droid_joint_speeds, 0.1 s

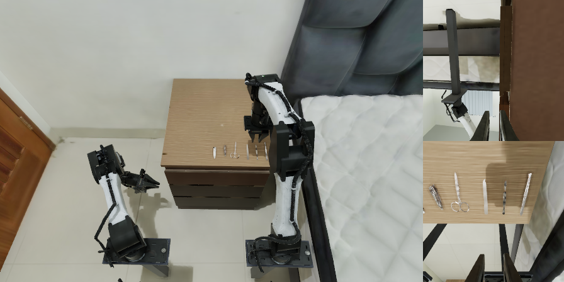R joints 9 122 111 -88 -1 9, 372 -172 598, -16 0 -99, 0 -100 1, 21. L joints 28 188 125 -87 53 -25, 320 247 286, -10 -95 -30, 99 -10 -1, 12. Camera -157 -20 1374, 56 1 -83, 2 -100 0

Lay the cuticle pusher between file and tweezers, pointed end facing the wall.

[0.01, 0.00, 0.00, 0.00, 0.00, 0.01, 0.77, 0.00, 0.00, 0.00, 0.00, 0.00, 0.00, 0.87]
